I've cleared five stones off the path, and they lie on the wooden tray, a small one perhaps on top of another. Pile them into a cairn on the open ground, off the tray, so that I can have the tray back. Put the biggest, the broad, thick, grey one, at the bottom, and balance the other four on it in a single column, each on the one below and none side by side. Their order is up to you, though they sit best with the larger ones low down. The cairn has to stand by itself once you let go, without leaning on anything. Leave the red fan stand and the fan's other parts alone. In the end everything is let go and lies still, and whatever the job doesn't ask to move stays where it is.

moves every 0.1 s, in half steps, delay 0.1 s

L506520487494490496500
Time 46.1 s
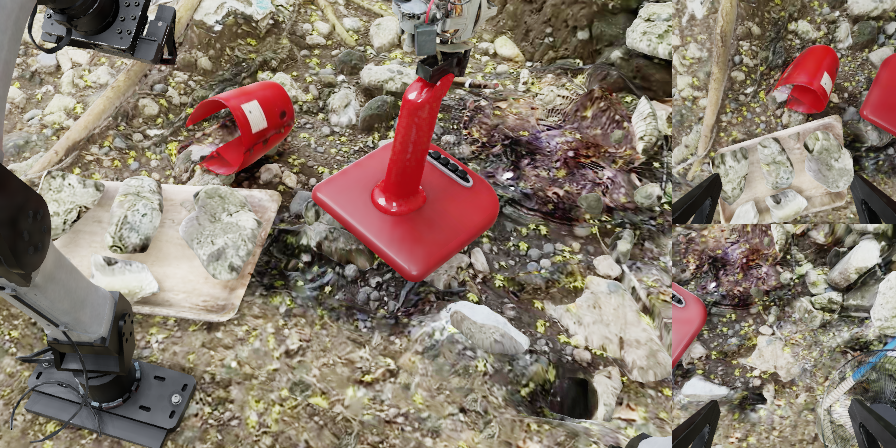C552 R605621363512588547597501474095 L442621411515588546595500470095

L511540475489482491500
L516556465482472485500
L517552463483464480500
L518546467486458475500
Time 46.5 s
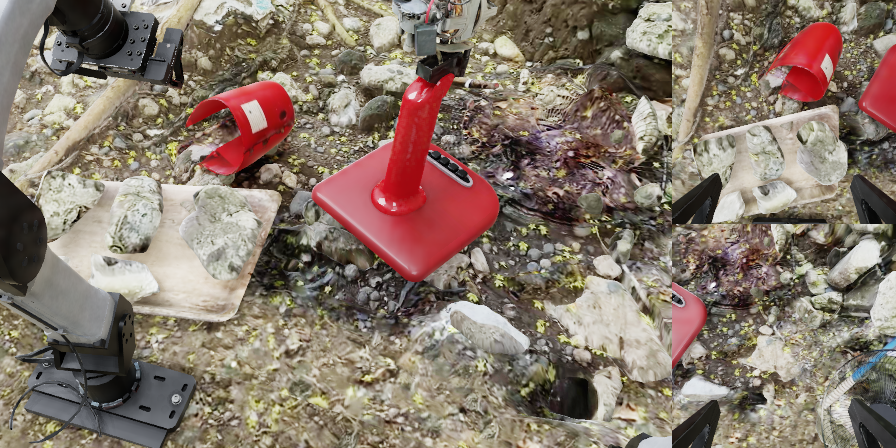C552 R605621363512588547597501474095 L444630405515592537598493480095

L519546468486456475500
L522544470487454473500
L524542471486456469500
L526542470487456466500
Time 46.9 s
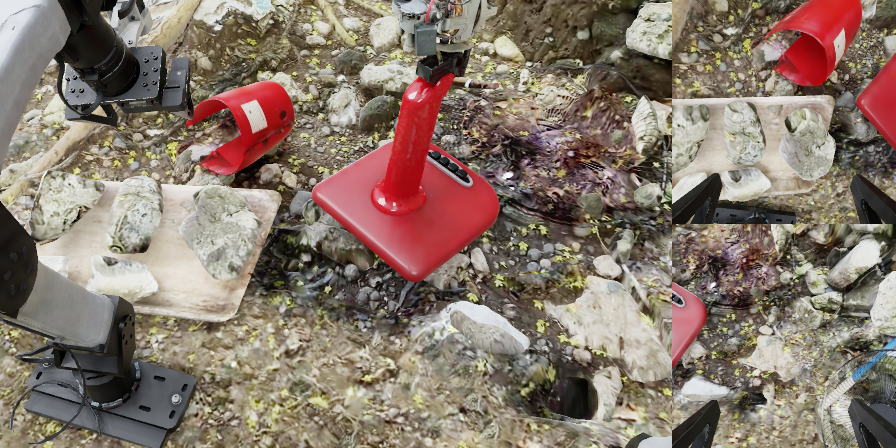C552 R605621363512588547597501474095 L446639399517594531598482502095

L526542470489456466500
L529542467491456465500
L531540467492456463500
L533538466494458462500
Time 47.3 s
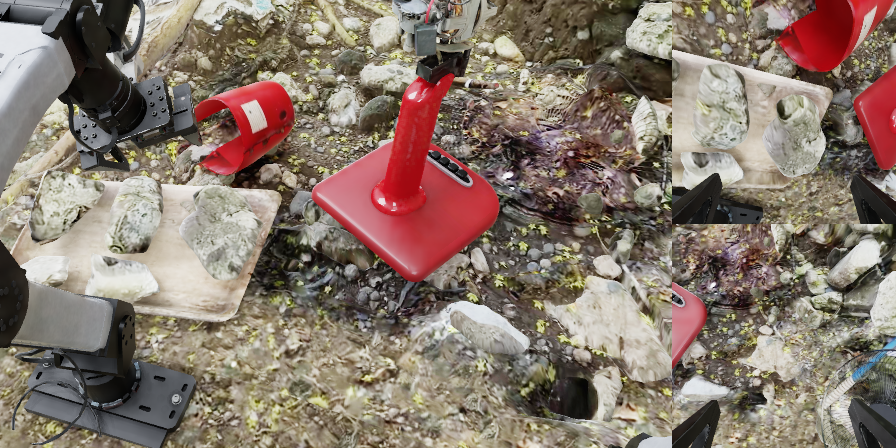C552 R605621363512588547597501474095 L449649392523593528592470524095

L532536468495460466500
L529526478497468472500
L527518485499476477500
L522514491500480481500
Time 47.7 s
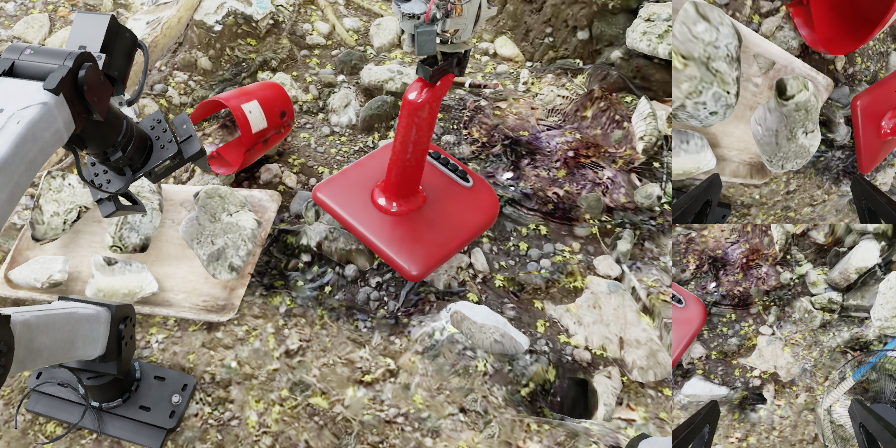C552 R605621363512588547597501474095 L452655387530591529583460540095

L522514489499486484500
L518512490500488487500
L516510491501490489500
L515510493501492489500
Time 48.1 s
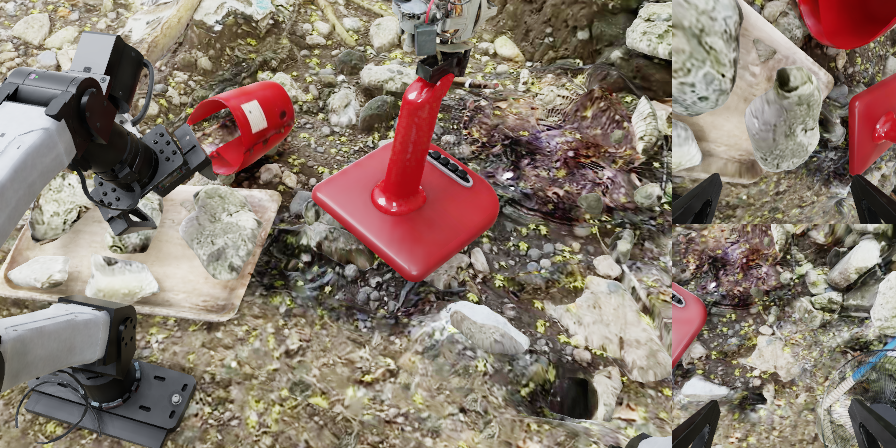C552 R605621363512588547597501474095 L454658384533590530578456545095

L512508492501492491500
L512508492501492491500
L513506494501494491500
L508502497502494493500
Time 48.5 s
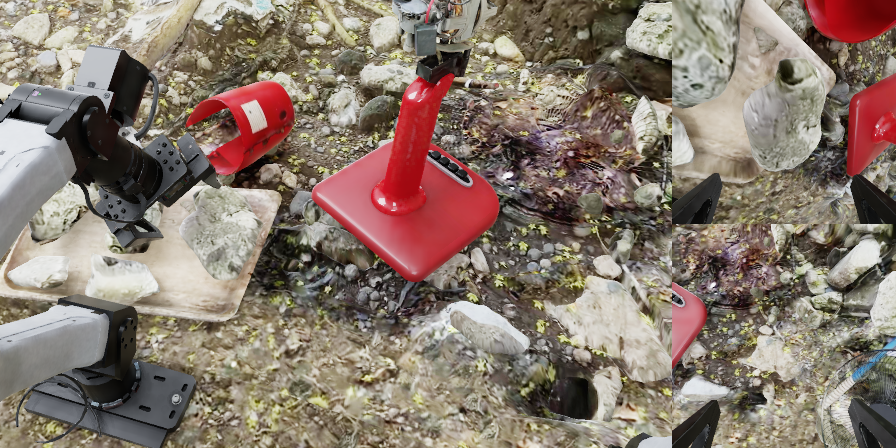C552 R605621363512588547597501474095 L455660383534589531575454547095

L504500501501496496500
L505498503
L504498501
L504498501
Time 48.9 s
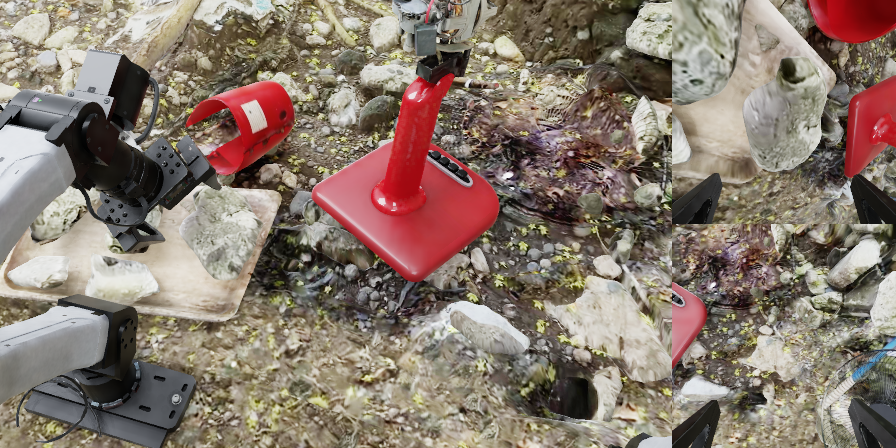C552 R605621363512588547597501474095 L456660383534588532574454549095

L504498501
L504498501
L504498501
L504498501
L504498499
hold
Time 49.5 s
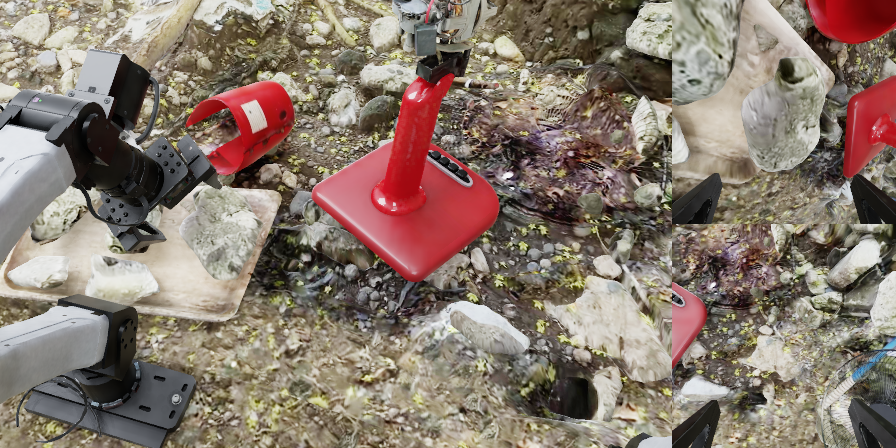C552 R605621363512588547597501474095 L456660383535588532574453549095

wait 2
L506518500501502497500
L509532501
L507532502
L507526508501500497500
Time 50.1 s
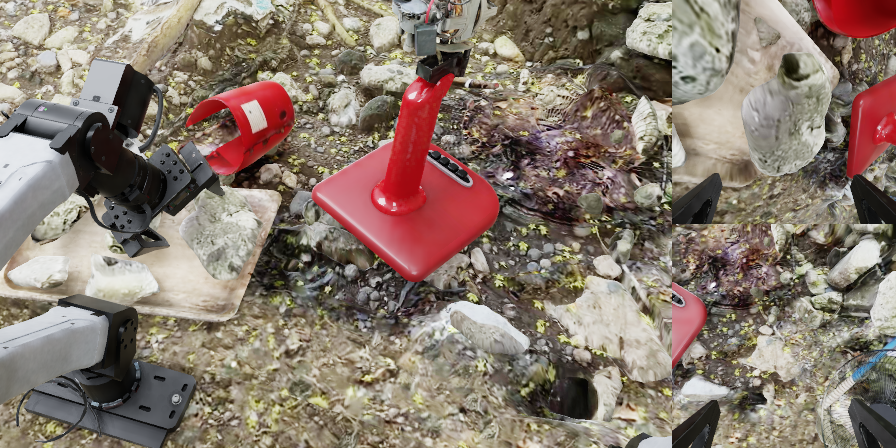C552 R605621363512588547597501474095 L457665382535588530574454549095

L506520513
L508522510
L507520508
L505512509
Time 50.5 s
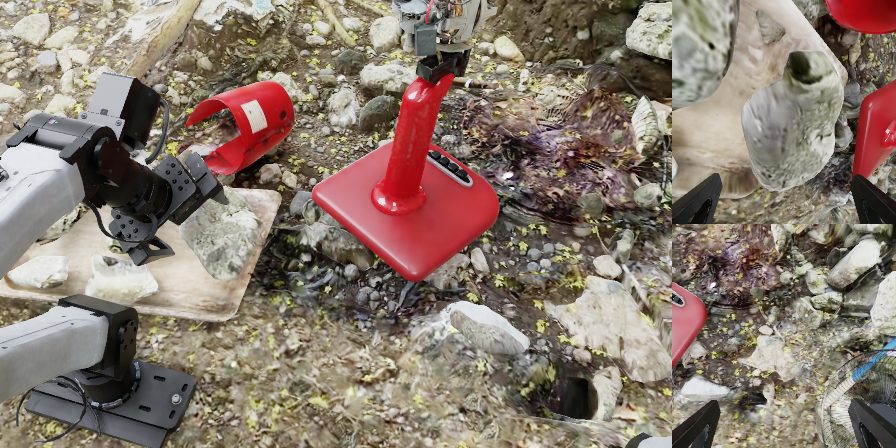C552 R605621363512588547597501474095 L458668383536588531574453548095

L503510509
L503512509
L503518508
L502520506
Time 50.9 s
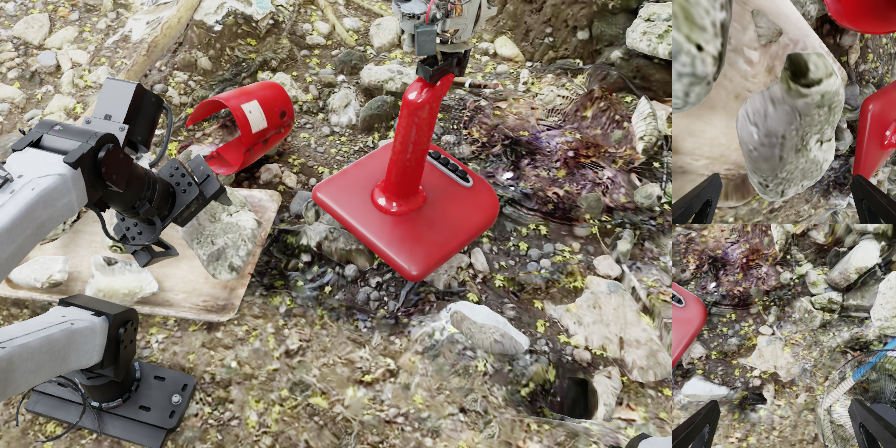C552 R605621363512588547597501474095 L458670384537587532573451548095

L500514506
L500506506
L500500506
L499500504
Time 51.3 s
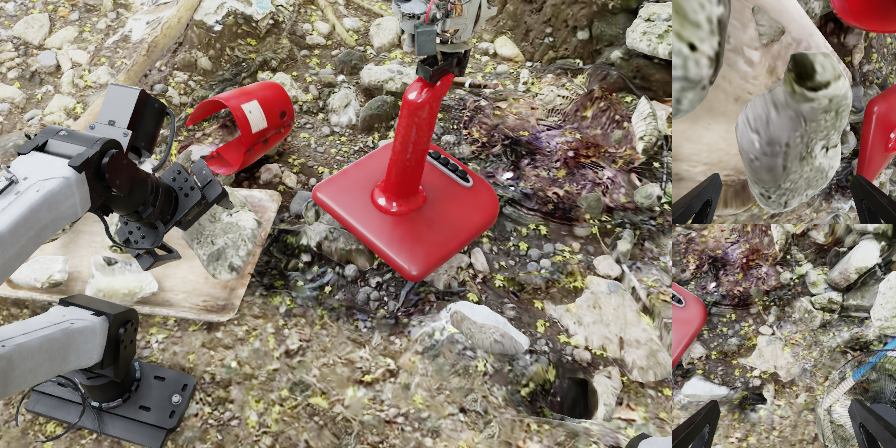C552 R605621363512588547597501474095 L458671384537587532573451548095

hold
hold
hold
hold
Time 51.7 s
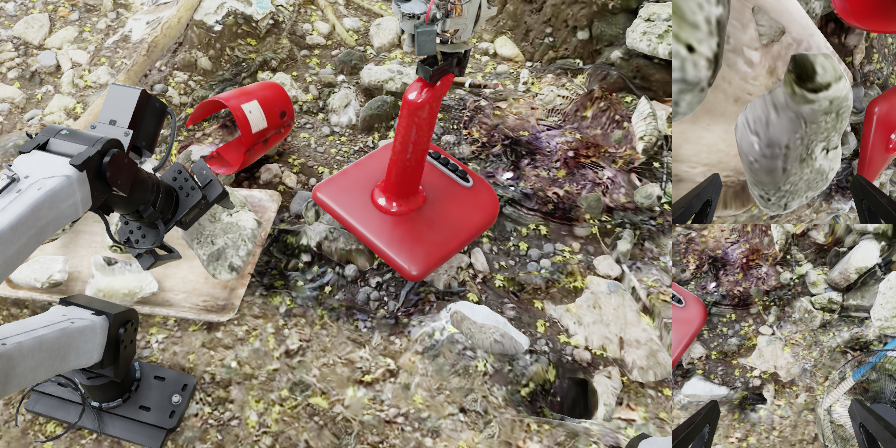C552 R605621363512588547597501474095 L458672384537587532573452548095

hold
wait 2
L506510506
L512518511
L515524514
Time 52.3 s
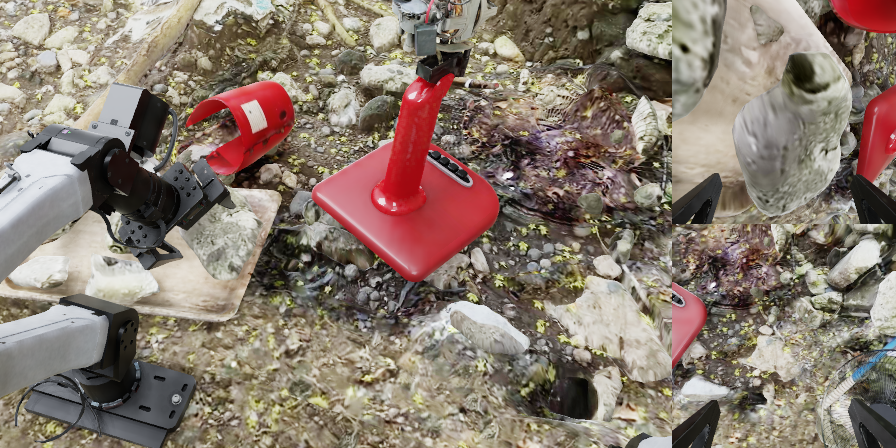C552 R605621363512588547597501474095 L460672385538587532573451547095

L513524513
L509518514
L509514514
L507512515
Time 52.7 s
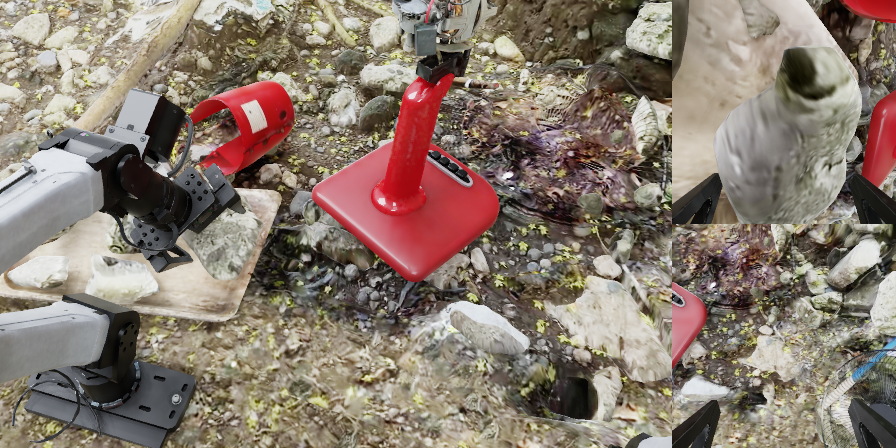C552 R605621363512588547597501474095 L462675386537587531574452548095

L508516512
L506516511
L503512508
L499506504
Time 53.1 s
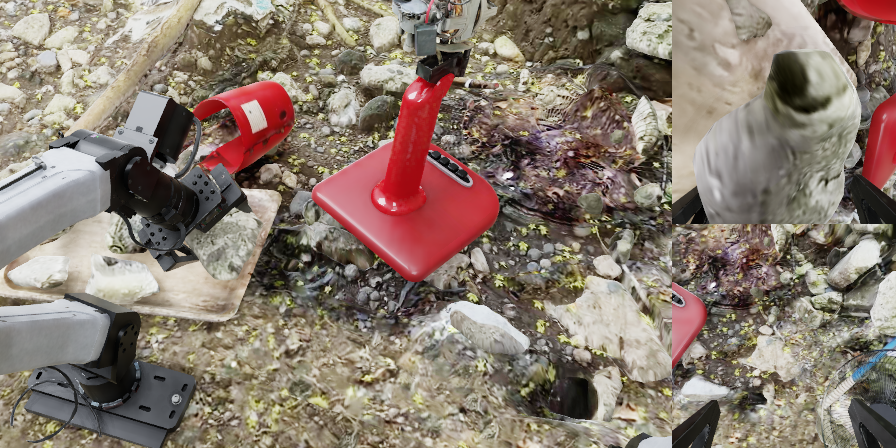C552 R605621363512588547597501474095 L463677387537587531573452548095

L499504503
L498504501
L497504499
L497504499
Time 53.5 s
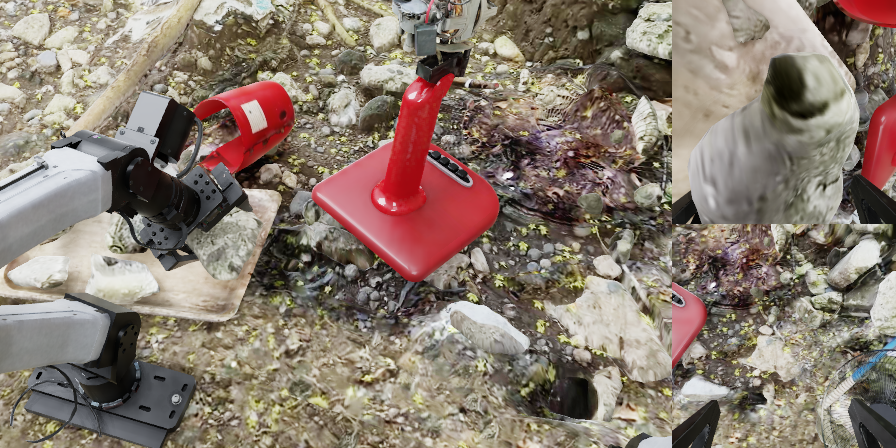C552 R605621363512588547597501474095 L463677388537587532573451548095

L497504499
L497504499
L497504499
L497504499
L497504499
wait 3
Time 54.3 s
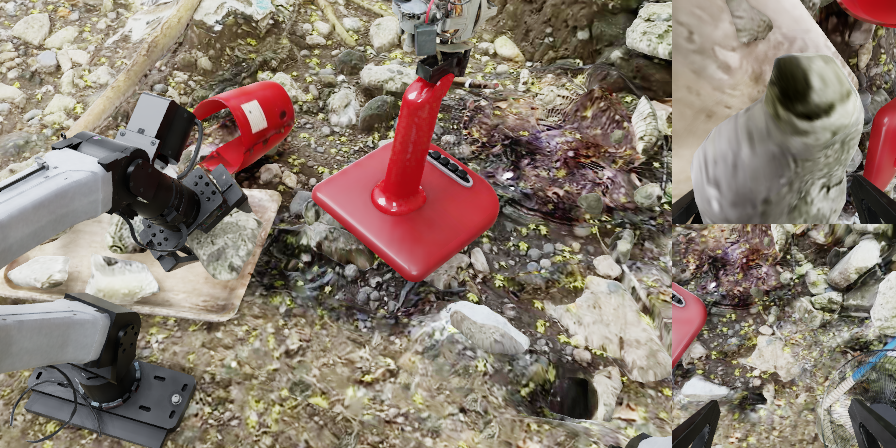C552 R605621363512588547597501474095 L463678388537587532573452548095

hold
L500500500502500499460
L500500500502500499460
L500500500501500497460
L500500500502500499460
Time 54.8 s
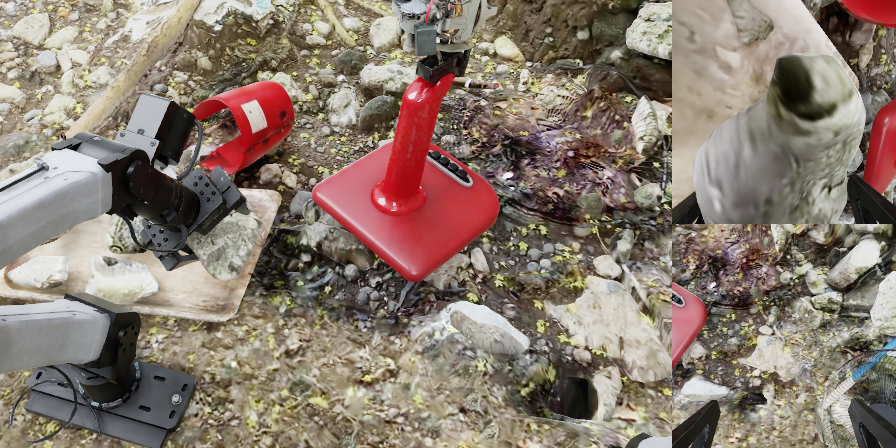C552 R605621363512588547597501474095 L463678388537587532573452548089

L500500500502500499460
L511466520512500492490
L521434537523502486490
L530398547532510481490
L540362556543520477490
L542364556543520477490
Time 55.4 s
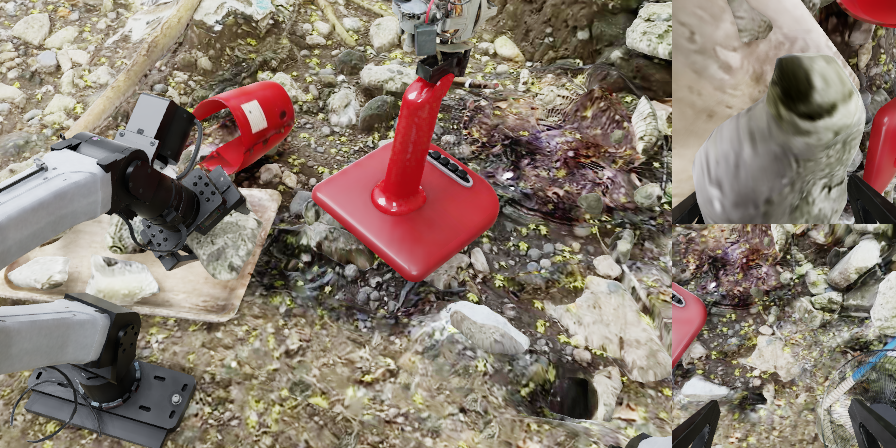C552 R605621363512588547597501474095 L463677387536588531574453547089

L542374558542516475490
L547376541542528474490
L552372523540540474490
L559370508539550472490
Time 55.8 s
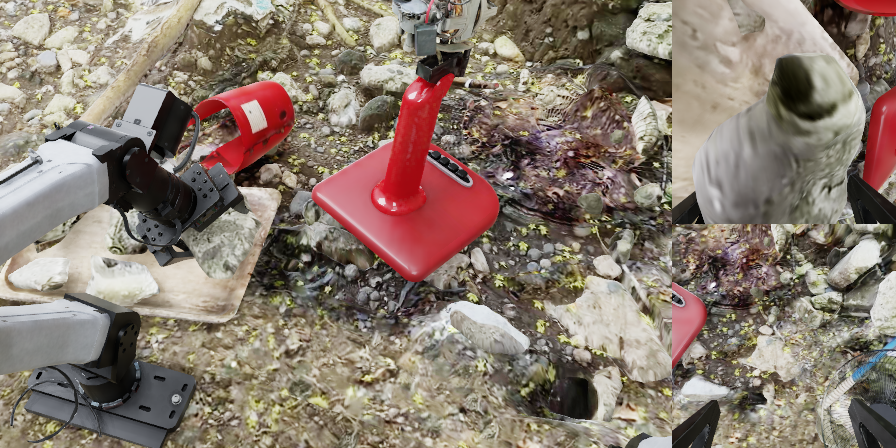C552 R605621363512588547597501474095 L463674385537589526578455543089

L565374500539556470490
L570382494538560468490
L572392489534562470490
L575398486532562468490
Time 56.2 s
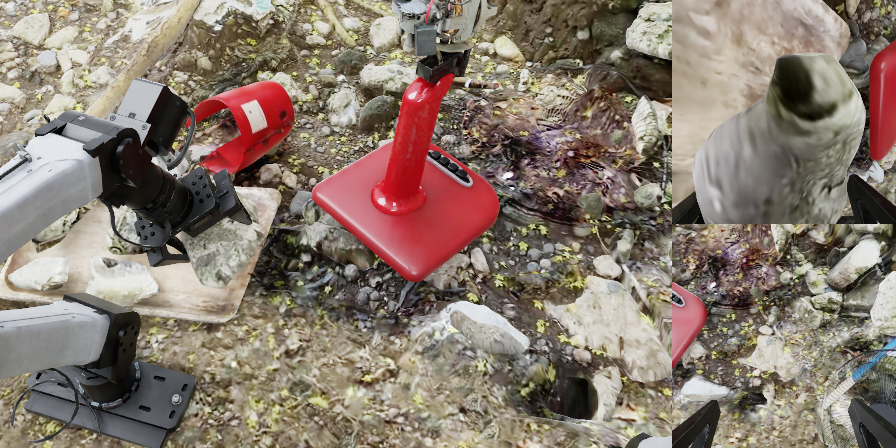C552 R605621363512588547597501474095 L465671378543589517585454526089

L577400483529562467490
L579402484527562466490
L579406484524560465490
L581410484522560463490
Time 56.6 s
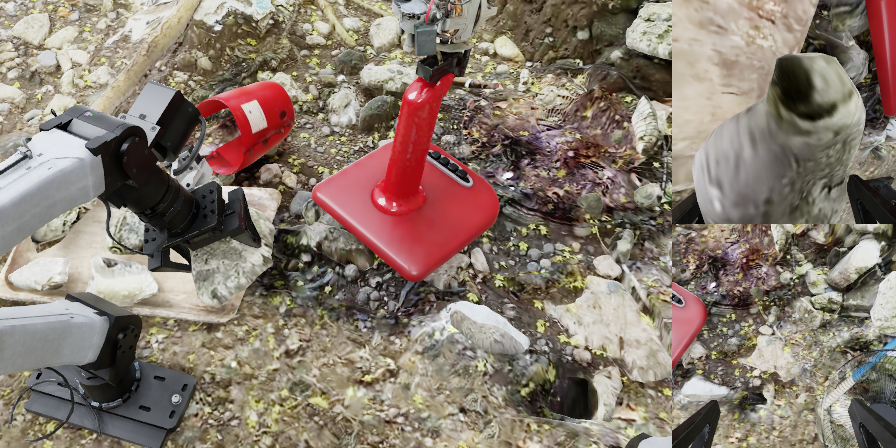C552 R605621363512588547597501474095 L469670371545589504589455505089

L582414481519558462490
L583416477517558461490
L585418476515558461490
L584418474510558461490
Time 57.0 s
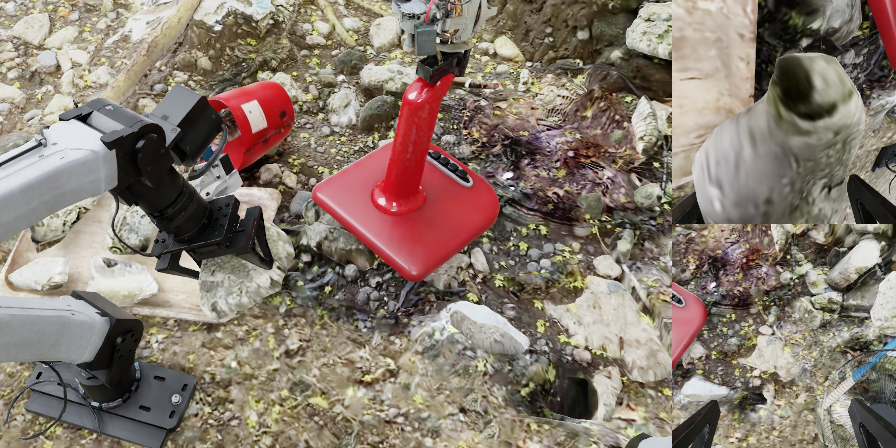C552 R605621363512588547597501474095 L473670365544589492588455484089

L585420472508556460490
L585422470506556460490
L586424467503554459490
L587426465499554460490
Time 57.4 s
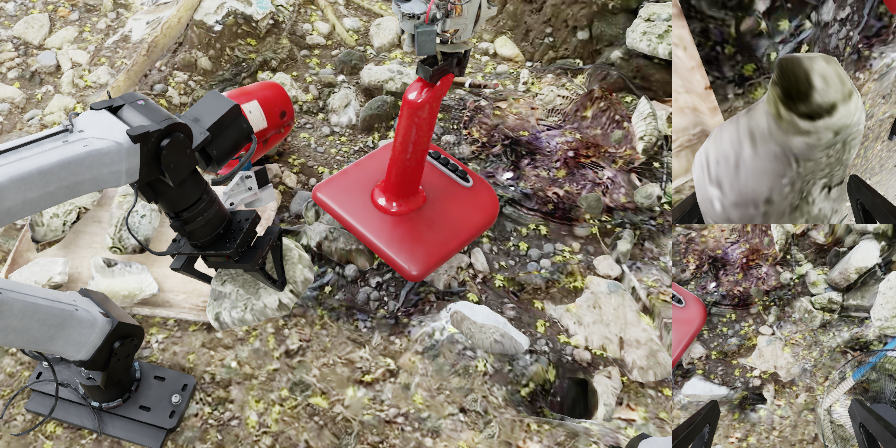C552 R605621363512588547597501474095 L477670360540589480582455463089

L587426463498554461490
L588428460496554461490
L587430457494552462490
L586432455490550463490
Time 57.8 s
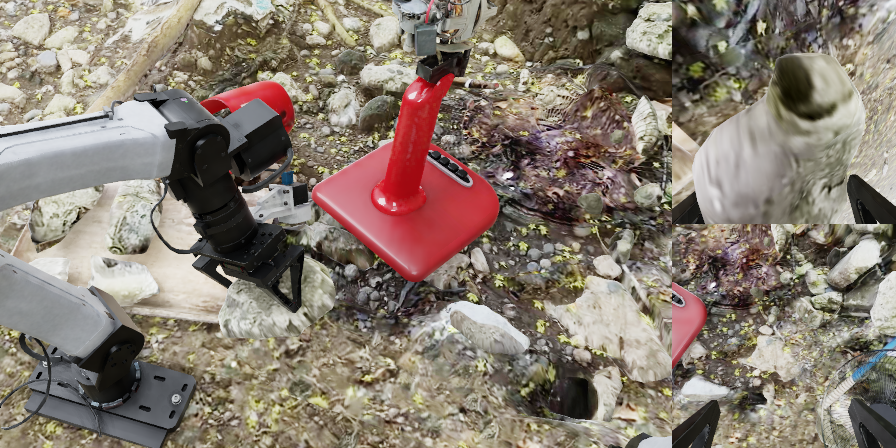C552 R605621363512588547597501474095 L483670355532590470571456445089

L585434453488550464490
L587438452484550465490
L586440448482550466490
L587444446481550468490
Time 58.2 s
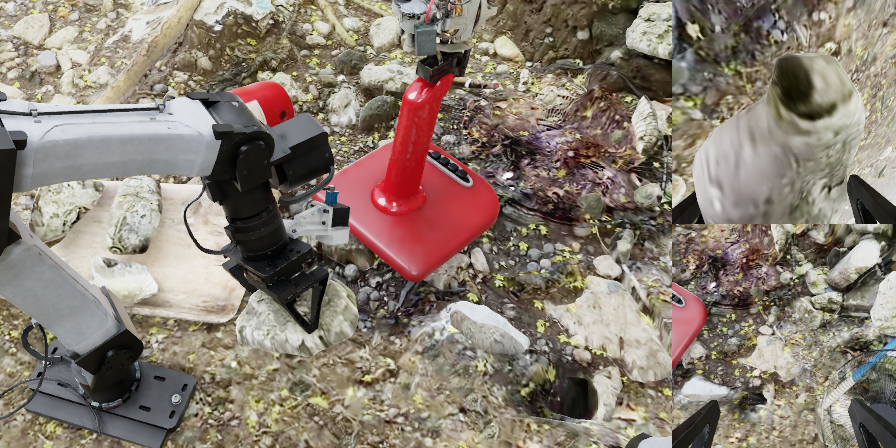C552 R605621363512588547597501474095 L490672351523590462556456430089

L587448444480548471490
L584460449480542471490
L582474454480536471490
L563478462478524471490
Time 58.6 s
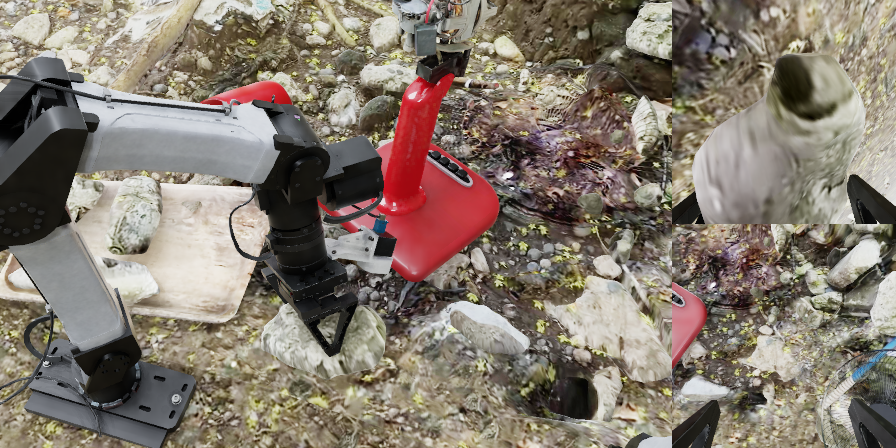C552 R605621363512588547597501474095 L497676347513589457540455420089

L553478470478514471490
L546470474478508471490
L539472472478506471490
L527482472479504480490
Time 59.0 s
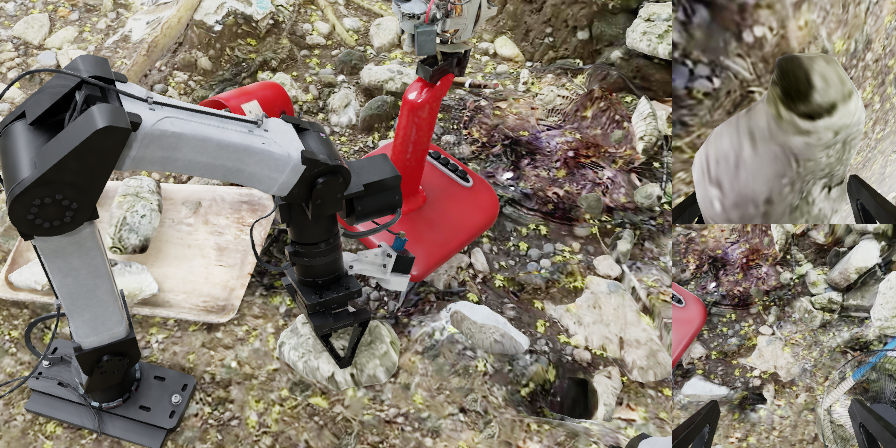C552 R605621363512588547597501474095 L501680347514589457534455417089

L516488472479502486490
L515486474479502488490
L516482478484502489490
L510486478485502492490
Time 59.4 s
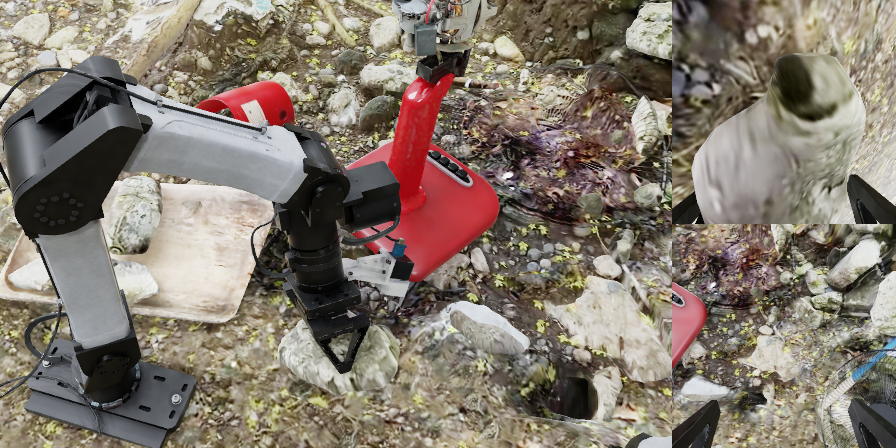C552 R605621363512588547597501474095 L500683347513589457534455418089

L506490481486502496490
L503494482487502498490
L499500484489502499490
L496504487490500501490
L496504487490500501490
L498504486490500501490
L498502486491500503490
